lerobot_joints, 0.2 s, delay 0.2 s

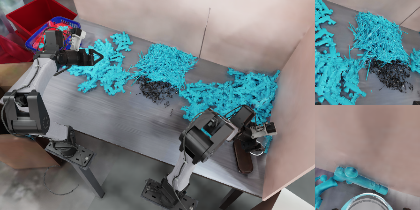R joints -23 105 51 9 36 29, 356 -484 63, 29 -75 -59, -93 -37 1, 65. L joints 26 69 57 -30 39 -1, 345 284 238, 79 -31 -53, -6 -90 43, 91. Camera -234 -290 1001, 51 24 -83, 42 -91 0
{"right_j1.pos": -23.4, "right_j2.pos": 104.8, "right_j3.pos": 51.0, "right_j4.pos": 8.8, "right_j5.pos": 35.8, "right_j6.pos": 29.1, "right_grip.pos": 70, "left_j1.pos": 25.6, "left_j2.pos": 69.5, "left_j3.pos": 57.5, "left_j4.pos": -29.6, "left_j5.pos": 39.3, "left_j6.pos": -1.3, "left_grip.pos": 99}

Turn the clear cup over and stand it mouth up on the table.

{"right_j1.pos": -23.4, "right_j2.pos": 104.2, "right_j3.pos": 51.1, "right_j4.pos": 6.9, "right_j5.pos": 36.0, "right_j6.pos": 29.1, "right_grip.pos": 58, "left_j1.pos": 25.6, "left_j2.pos": 69.5, "left_j3.pos": 57.5, "left_j4.pos": -29.6, "left_j5.pos": 39.3, "left_j6.pos": -1.3, "left_grip.pos": 100}
